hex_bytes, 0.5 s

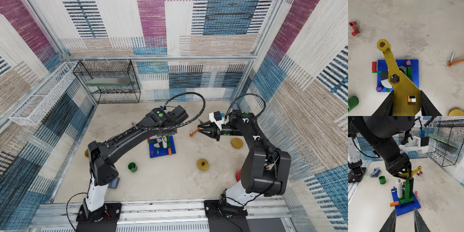R 124 542 355, -98 15 15, 15 1 99, 23. L -49 599 385, -9 87 49, 98 0 18, 34. Camera 794, -1 78 62, 100 1 0

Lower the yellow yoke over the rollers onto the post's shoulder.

800800800800800800BD67E480182F800800800FFF
